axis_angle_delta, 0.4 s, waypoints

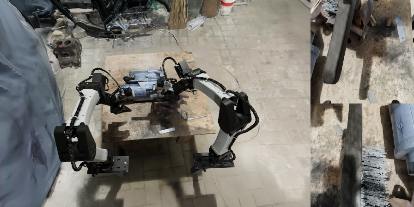R 315 -20 145, -5 71 -71, 100 1 -5, 39. L 261 162 164, 9 -70 -71, -99 -14 2, 57. Camera -142 49 900, 48 -3 -87, -4 -100 1

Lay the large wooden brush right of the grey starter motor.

right position: 4.2 -4.6 5.2; rotation: 0.38 -0.28 -0.88 19.2; gripper: 0.0
left position: -0.6 -2.1 -0.9; rotation: 0.99 0.12 0.09 1.5; gripper: 5.7
